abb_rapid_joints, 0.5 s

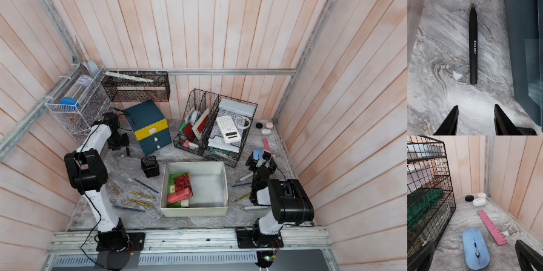R joints -2 90 11 73 19 4, 357 -371 122, 93 -35 -10, -35 -93 -5, 97. L joints 10 119 103 -60 -2 -11, 451 389 97, 23 8 -97, 35 -94 0, 43. Camera -120 -55 886, 63 -1 -77, -2 -100 0
T_ROB_R: MoveAbsJ [-1.7,89.7,11.2,72.9,18.7,4.4], vmax, fine, tool0;
T_ROB_R: g_MoveTo 97.0;
T_ROB_L: MoveAbsJ [10.0,118.6,102.9,-60.1,-2.0,-10.9], vmax, fine, tool0;
T_ROB_L: g_MoveTo 42.9;

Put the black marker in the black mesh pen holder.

T_ROB_L: MoveAbsJ [10.5,121.0,103.6,-57.3,-2.4,-11.4], vmax, fine, tool0;
T_ROB_L: g_MoveTo 41.8;
